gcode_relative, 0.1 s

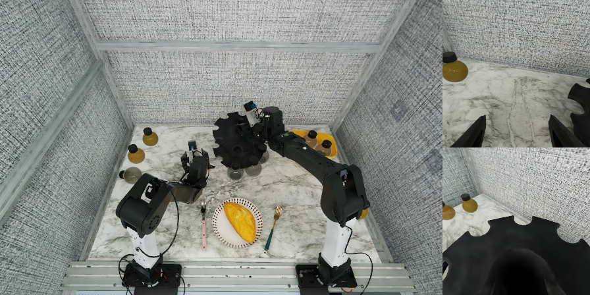R 519 -18 252, 70 61 -39, 65 -76 -1, 38. L 454 185 141, 96 20 -21, 21 -98 4, 68. Camera -126 66 888, 63 0 -77, 0 -100 0

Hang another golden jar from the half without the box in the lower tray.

T1 G91 G1 X0.0 Y0.0 Z0.0 A0.0 B0.0 C0.0 S31.6
T2 G91 G1 X5.6 Y12.8 Z-2.1 A0.2 B-0.2 C1.5 S68.3
